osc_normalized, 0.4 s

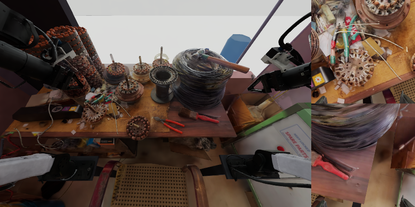R 255 -388 256, 46 10 -88, 21 -98 -1, 73. L 262 342 273, 41 -18 -89, -38 -93 2, 73. Camera -39 27 554, 59 -1 -81, -1 -100 0

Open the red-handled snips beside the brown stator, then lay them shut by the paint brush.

[-0.054, 0.188, -0.135, 0.030, -0.040, 0.163, -0.36, -0.037, -0.317, -0.089, 0.003, -0.023, -0.323, -0.37]
